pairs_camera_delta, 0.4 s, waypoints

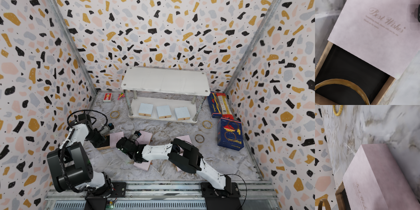R -234 230 874, -58 -16 80, 45 75 48, 1. L -336 225 839, 14 48 87, 69 59 -43, 4. Camera 870, 2 -64 -77

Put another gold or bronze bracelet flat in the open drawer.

R: position x=+11 y=+22 z=+17 rotation rx=-1.9 ry=+3.0 rz=-3.6 grip=+1 | L: position x=+2 y=+13 z=+24 rotation rx=-1.5 ry=-0.3 rz=-0.5 grip=-4
